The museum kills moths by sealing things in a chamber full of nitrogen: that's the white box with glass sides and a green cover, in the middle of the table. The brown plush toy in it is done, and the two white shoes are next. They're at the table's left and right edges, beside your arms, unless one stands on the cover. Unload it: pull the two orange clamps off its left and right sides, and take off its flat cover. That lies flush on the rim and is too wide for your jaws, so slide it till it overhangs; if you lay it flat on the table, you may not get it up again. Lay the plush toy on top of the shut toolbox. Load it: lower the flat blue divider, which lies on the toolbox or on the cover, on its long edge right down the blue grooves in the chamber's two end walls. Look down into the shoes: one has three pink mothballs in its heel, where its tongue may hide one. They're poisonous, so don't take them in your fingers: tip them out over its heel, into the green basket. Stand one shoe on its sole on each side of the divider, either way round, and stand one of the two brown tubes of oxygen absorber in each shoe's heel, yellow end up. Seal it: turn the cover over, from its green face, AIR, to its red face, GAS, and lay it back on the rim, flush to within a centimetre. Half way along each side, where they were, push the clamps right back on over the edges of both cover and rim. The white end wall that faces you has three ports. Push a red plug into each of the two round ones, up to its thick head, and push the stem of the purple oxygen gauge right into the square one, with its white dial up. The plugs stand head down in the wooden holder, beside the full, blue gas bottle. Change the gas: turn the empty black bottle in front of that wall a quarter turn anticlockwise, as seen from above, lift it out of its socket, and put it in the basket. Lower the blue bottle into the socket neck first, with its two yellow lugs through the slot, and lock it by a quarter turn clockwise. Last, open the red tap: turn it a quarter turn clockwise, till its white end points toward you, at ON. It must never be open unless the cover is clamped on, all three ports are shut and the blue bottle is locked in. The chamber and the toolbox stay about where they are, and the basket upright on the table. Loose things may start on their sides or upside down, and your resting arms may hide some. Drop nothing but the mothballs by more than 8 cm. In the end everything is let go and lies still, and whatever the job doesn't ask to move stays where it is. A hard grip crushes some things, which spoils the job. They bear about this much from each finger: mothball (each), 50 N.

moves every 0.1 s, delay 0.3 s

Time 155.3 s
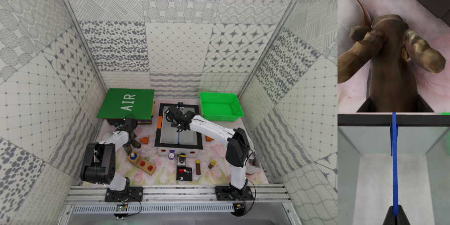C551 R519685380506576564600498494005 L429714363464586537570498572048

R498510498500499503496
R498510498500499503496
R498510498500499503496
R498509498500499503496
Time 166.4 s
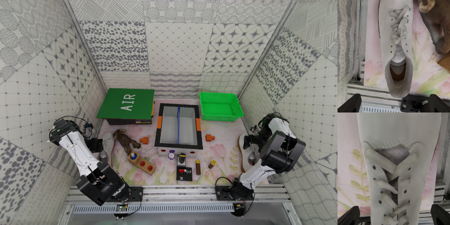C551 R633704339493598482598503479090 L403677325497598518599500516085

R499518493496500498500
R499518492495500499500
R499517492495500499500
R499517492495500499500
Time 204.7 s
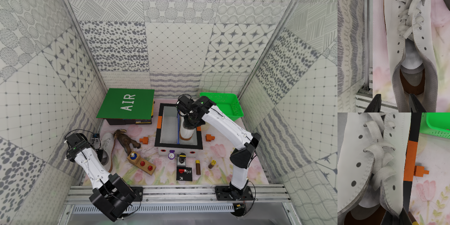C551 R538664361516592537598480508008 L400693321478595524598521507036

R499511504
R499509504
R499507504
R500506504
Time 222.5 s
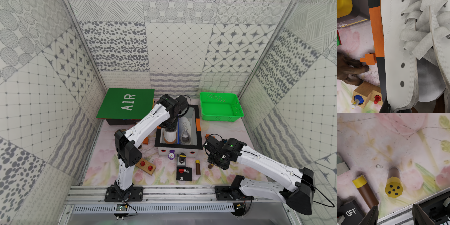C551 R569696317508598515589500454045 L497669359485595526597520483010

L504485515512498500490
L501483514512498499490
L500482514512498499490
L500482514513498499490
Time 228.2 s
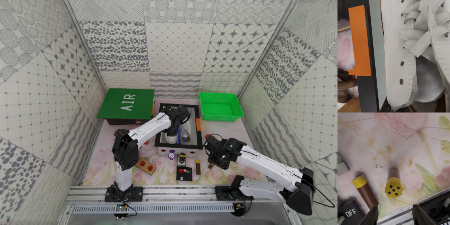C551 R569696317508598515589500454045 L499685363483592535596523486010

L501500505503501498491
L501501505503501498491
L501500505503501497491
L501500505503501497491
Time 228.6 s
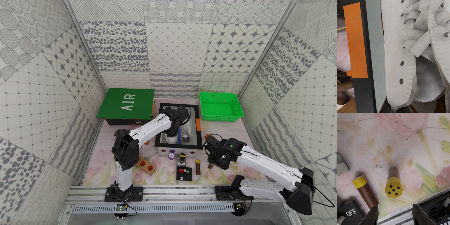C551 R569696317508598515589500454045 L499688363483592535596523486010

L501499505503500497491
L501499505503500497491
L501498505503500497491
L501500505503500497491
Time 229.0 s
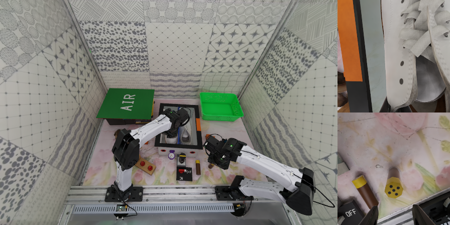C551 R569696317508598515589500454045 L499691362483592534596523485010

L501500505503501497491
L501500505503501497491
L502499505503501497491
L502499505503500497491
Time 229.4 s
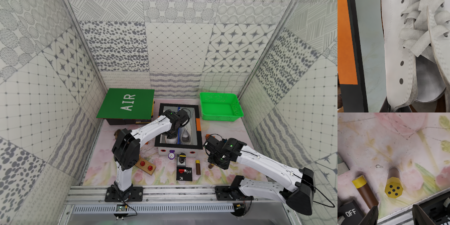C551 R569696317508598515589500454045 L499693362483592535596523485010

L502499505503500497491
L501500505502500497491
L501501505502500497491
L501501505502500497491
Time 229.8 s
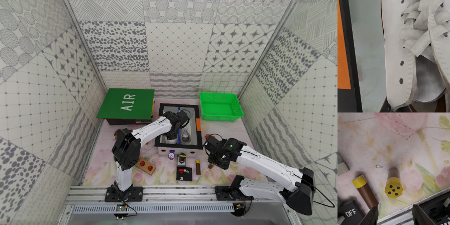C551 R569696317508598515589500454045 L499695362483592535596523485010

L502503505502501498491
L502503505502501498491
L502503505502501498491
L502504505
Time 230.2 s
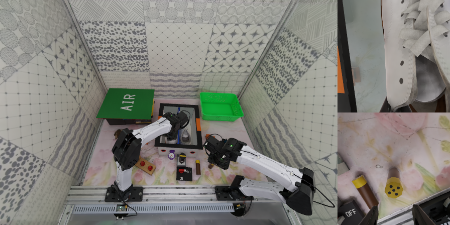C551 R569696317508598516589500454045 L499697362483592535596523485010

L502505505
L502504505
L502505505
L502506505
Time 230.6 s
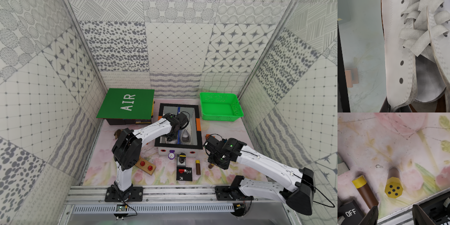C551 R569696317508598516589500454045 L499699362484592535596523485010

L502506505
L502507505
L502508505
L502507505
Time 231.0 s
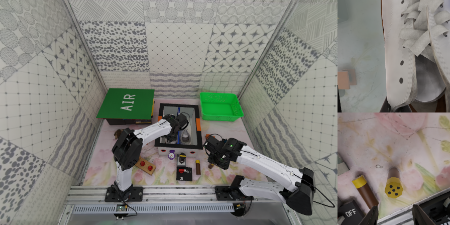C551 R569696317508598516589500454045 L499701362484592536596522485010

L502508505
L502509505
L501510505
L501510505500500499491
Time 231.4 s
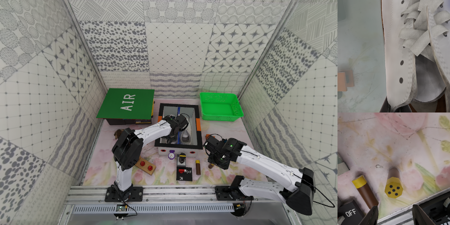C551 R569696317508598516589500454045 L499703362485592536596522485010

L500511504
L499512503499500500491
L499511503
L500508503
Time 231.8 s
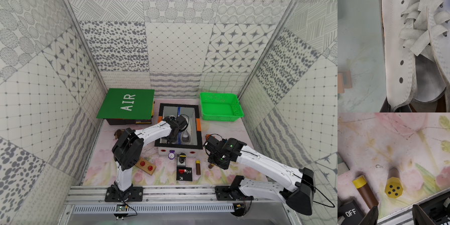C551 R569696317508598516589500454045 L499704362485592536597522486010

L500507503
L500507503
L500507503
L500507503
L500507503
L501507502
L500500500500500500491
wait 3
R499502503501506501500 L500500500500500500517
R499504505501513502500 L500500500500500500517
R499506507501516502500 L500500500500500500513
R499508508501516501500 L497502496
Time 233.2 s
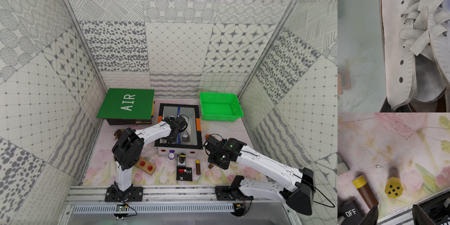C551 R569696317508598516589500454045 L499705363485592536597522486012

R498511508501511501500 L498492489497500502500
R498514508501506501500 L499482485497500502500
R498511506501503501500 L500482487497500502500
R498511505 L501477487
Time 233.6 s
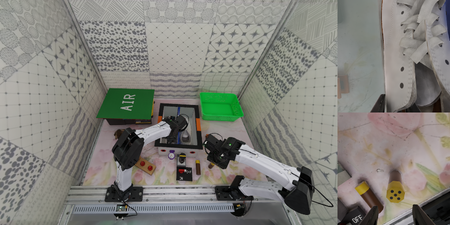C551 R569698319509598515582501442045 L499705364486591539597521487026

R498510505 L501476485
R499511504 L501475484
R499509503 L501475485
R498507503 L500478487
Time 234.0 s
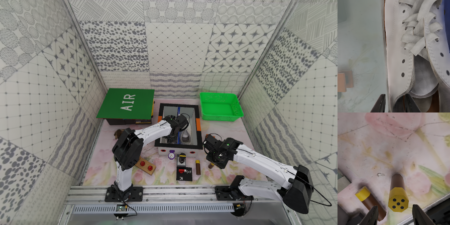C551 R569701320509598515580502440045 L500701362484592537597522487026

R500508502 L498484489
R501509501499500499500 L498489491
R502510500 L498491492
R502510499 L499491493
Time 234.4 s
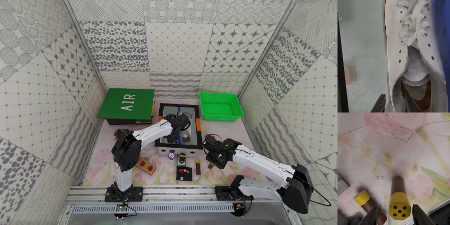C551 R569703321508598516579503439045 L501696360484592537597522487026

R503510499499499498500 L500491494
R502507500 L500491494
R500503501 L500491495
R500502501 L500494497
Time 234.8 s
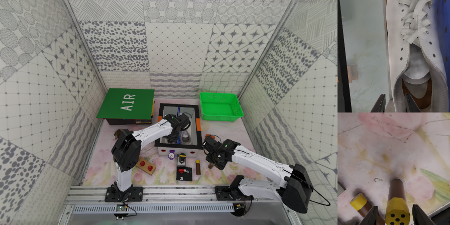C551 R570706320510598514579501439045 L500696360484592536597522487026

R500502501 L500497498
hold
R501502501
hold
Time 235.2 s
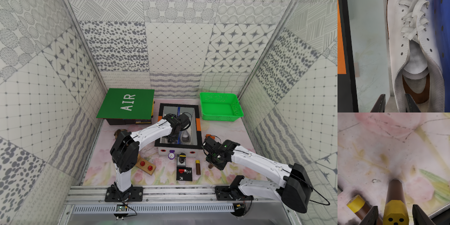C551 R570707320510598514579501439045 L500694359485592537597522487026

hold
hold
hold
hold
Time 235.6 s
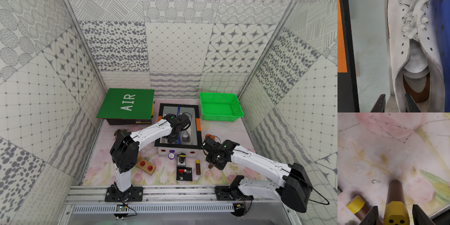C551 R570707320510598514580500439045 L500694359484592537597522487026

hold
hold
R500500500500500500460
R500500500500500500460
R500500500500500500475
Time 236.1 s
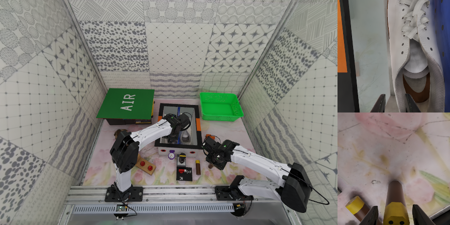C551 R570707321511598514580500439045 L500694359484592537597522487026

R500500500499500500475
R500500500500500500475
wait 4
R499486499 L500480501498501496500
R500472499 L500459501497503493500
R498457503500499501490 L494442500498505489500
R496447507500498501490 L484437496498507487500
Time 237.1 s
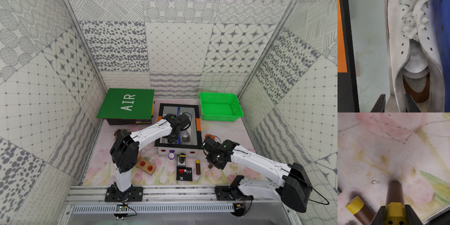C551 R570707320511598514580500440026 L500693358485592536597522487026

R494443517500492501490 L465443489501509486500
R493443524498487499490 L456449486504512486500
R492450526497484498490 L456463485507513488500
R491456523497483499490 L462477488509513491500
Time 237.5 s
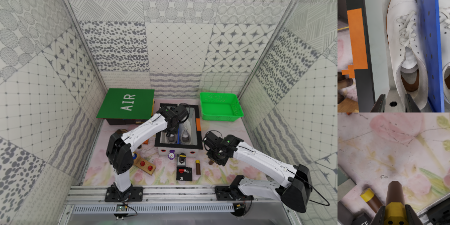C551 R568693324509598517580503441026 L498675360498593538598509484026

R492461519497483499490 L470487492510513493500
R495473509497487500490 L485495498507511495500
R492474511498487501490 L484493499508510496500
R489473514498487501490 L480491499509509497500
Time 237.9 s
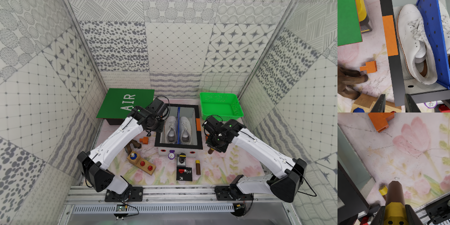C551 R565678335509598518587501451026 L482664354511589545597500477026

R484466523499486502490 L470491495509509497500
R486474517500489503490 L478490497508507497500
R485478516502488504490 L480490496507507498500
R482479516502487504490 L479494495505507499500
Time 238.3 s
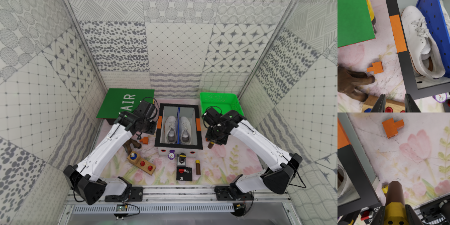C551 R562670342508598518592500461026 L473662352515586549596499472026

R475474525505485506490 L471496492503506499500
R479480520504489506490 L478497493503505499500
R474489517503487504490 L479497489502507499500
R467495517502486504490 L477500487500508499500
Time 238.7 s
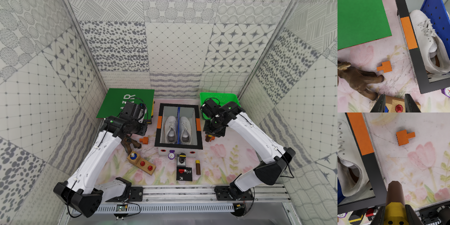C551 R559665347505598520596501471026 L465658351516583553596500471026

R459496521502484504490 L469500485500506500500
R454506514501484503490 L481501488500507500500
R453514505500486503490 L498501492501508499500
R456518498499488502490 L507502497501509498500
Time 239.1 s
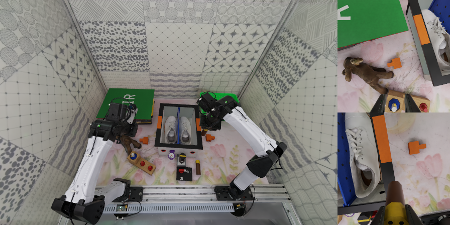C551 R551663355502597522598502482026 L451656347515582555596501473026

R466514499499492503490 L507502500501506498500
R472515498499494502490 L506502501501505498500
R476514497499495502490 L505501501501504498500
R476514495499495502490 L503501501501503499500
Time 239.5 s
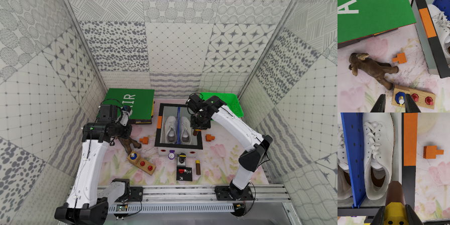C551 R540669356501598521600500495026 L450656345517583554595501469026

R477513495499496502490 L502500502
R480511497499497502490 L501499502
R482509497499498503490 L500499502
R484507497499498503490 L500499502
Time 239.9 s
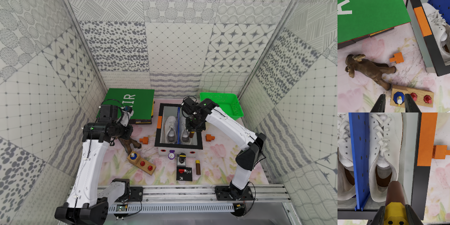C551 R536674355502598519600499499026 L451657345520583553594500466026

R484507496499498503490 L499499502
R484507496499498502490
R483508495
R486506496
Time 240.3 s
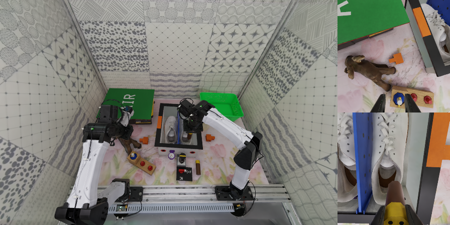C551 R534676355502598519600498500026 L451657345520582554594500465026

R488503497
R490501498500500503490
R491500498500500503490
R491500497500500503490
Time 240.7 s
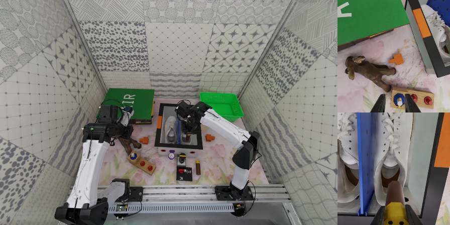C551 R532678354502598518600497502026 L451656345520582554594500465026

R491500497
R492500497
R494500497
R497500499
hold
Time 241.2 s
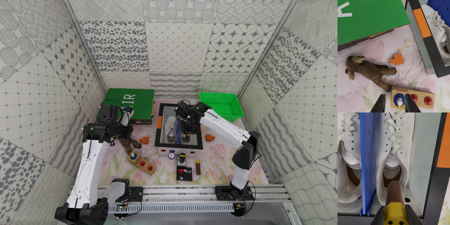C551 R531678354501598519600499502026 L451656345520582554594500465026

hold
hold
hold
hold
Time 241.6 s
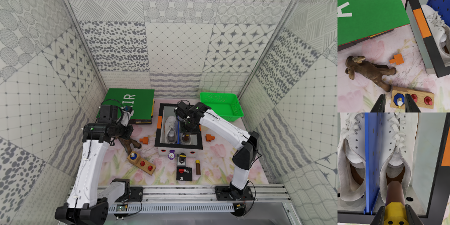C551 R530678354500598518600500502026 L451656345520582554594500465026

R498502501502500501490
R495503501504500502490
R493504501505499503490
R492499501507499504490
R495496502506499504490
R499493502506500504490
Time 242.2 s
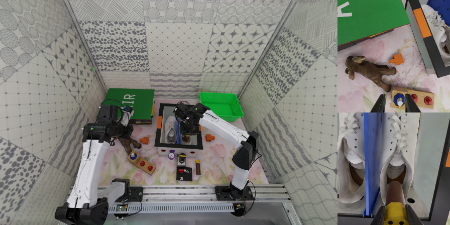C551 R529681353500598518600500502026 L451657346520582554594500465026

R502491501505500503490
R503489501505500503490
R502490501505500503490
R502492501505500503490
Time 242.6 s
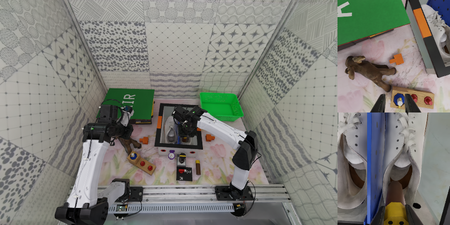C551 R527685353499598518600500503026 L451657346520582554594500465026

R503492501504500502490
R502493502504500502490
R502493502505500503490
R502495501504500502490
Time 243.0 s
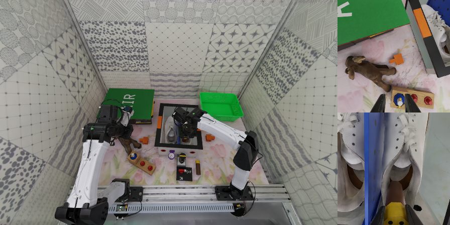C551 R528687353499598518600501503026 L451657346520582554594500465026

R502495501504500502490
R501493503505500503490
R501494502505500503490
R502494502505500503490
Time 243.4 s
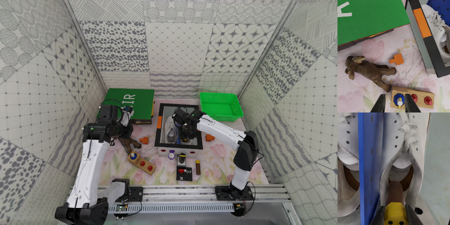C551 R528689352499598518600500503026 L451657346520582554594500465026

R501493503505500503490
R501491503505500503490
R501492503505500503490
R502494502505500503490
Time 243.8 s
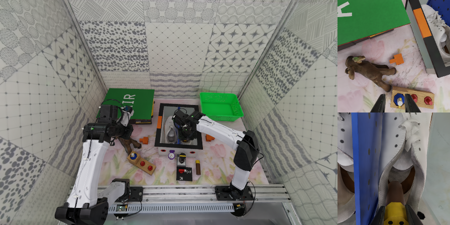C551 R528693352499598518600500503026 L451657346520582554594500466026

R502494502504500502490
R501493503504500502490
R500493504505500503490
R501495503504500502490
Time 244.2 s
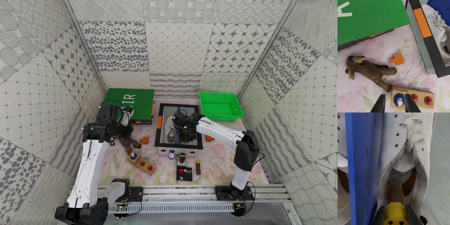C551 R528695352499598518600500503026 L451657346520582554594500466026

R502497502504500502490
R502495503504500502490
R501494503504500502490
R502496503504500502490
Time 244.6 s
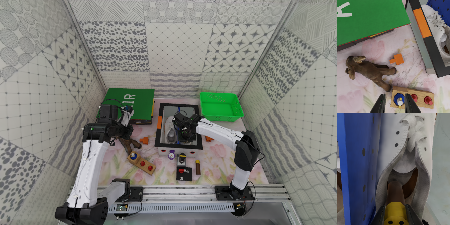C551 R528697352499598519600501503026 L451657346520582554594500466026

R502499502503500501490
R502499502503500501490
R502500502
R500500500500500500490
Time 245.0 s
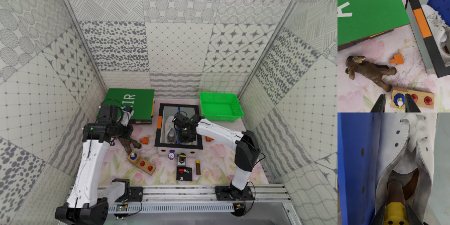C551 R528698352498598520600502503026 L451657346520582554594500466026

R500500500
hold
hold
R500500500500500500514
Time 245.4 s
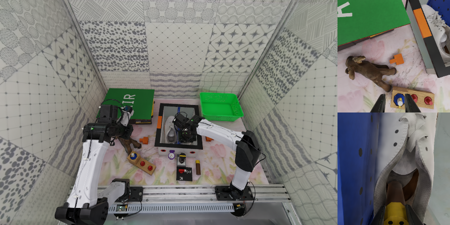C551 R528698352498598520600502503026 L451657346520582554594500466026

R500500500500500500510
R500500500500500500508
hold
hold
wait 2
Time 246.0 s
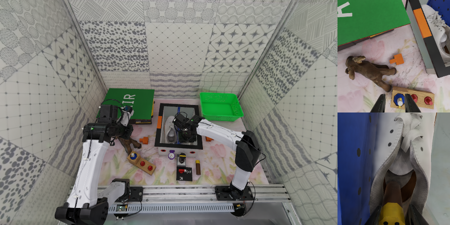C551 R528698352499598520600501503035 L451657346520582554594500466026

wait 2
R499489498
R500478496
R502462494
R502449492
R515455482502501499500
R529466470502502496500
R539474462502503494500
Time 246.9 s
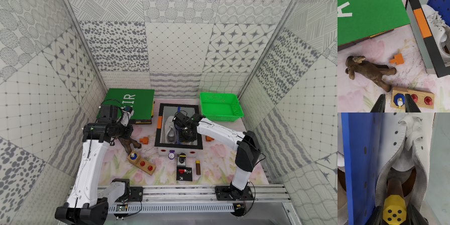C551 R527693352497598520600502503035 L451657346520582554594500466026

R540482460505504493500
R537490461507504492500
R535497462509505492500
R532502464511506493500
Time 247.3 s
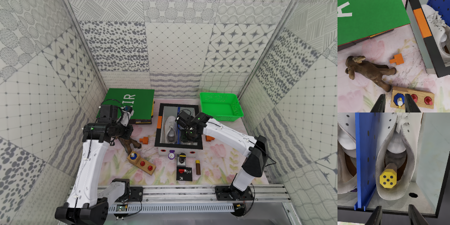C551 R533684342497598520600503503035 L451657346520582554594500466026

R531506467513507495500
R528508470515507497500
R525512475516507499500
R522514478518507501500
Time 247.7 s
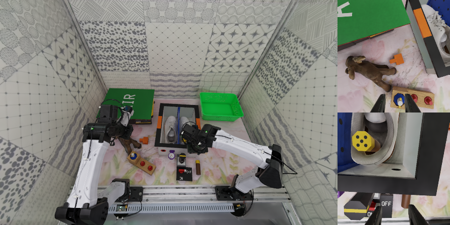C551 R541687327504597525600496502035 L451657346520582554594500466026

R520517480518507502500
R516520482517506503500
R512522485516507505500
R510521488515506505500
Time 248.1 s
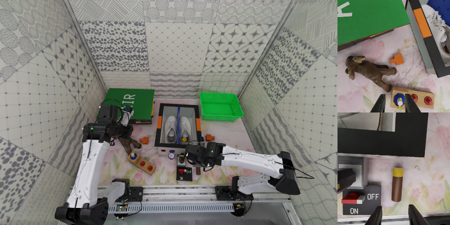C551 R547694315505594535600494500035 L451657346520582554594500466026

R507513495513506505500
R501509500511506505500
R498508503509505505500
R498510502508503502500
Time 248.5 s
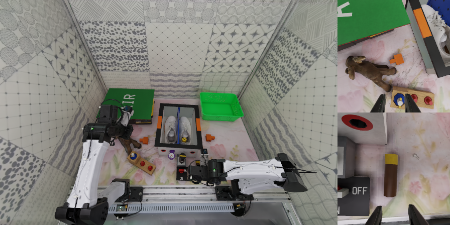C551 R550704307505590542600495499035 L451657346520582554594500466026

R500510501507502500500
R501508502507502500500
R501505504507502500500
R503504505507502500500
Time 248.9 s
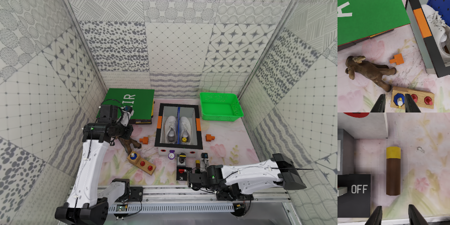C551 R549708305503590544600499496035 L451657346520582554594500466026

R503503505507501499500
R504504504507500499500
R504503504506500498500
R505501506506500498500
